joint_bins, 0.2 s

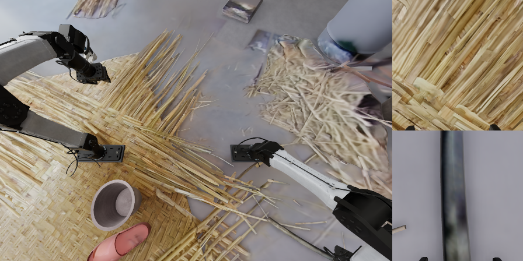R joints -149 142 91 -7 -17 -26, -447 -695 28, -28 -51 -81, -88 48 0, 50. L joints -2 90 70 -57 -3 -14, 328 363 222, 24 6 -97, 20 -98 -1, 59. Camera -128 -91 746, 36 0 -93, 0 -100 0

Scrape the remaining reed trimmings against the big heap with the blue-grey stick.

128 128 128 128 128 128 134 128 128 128 128 128 128 161
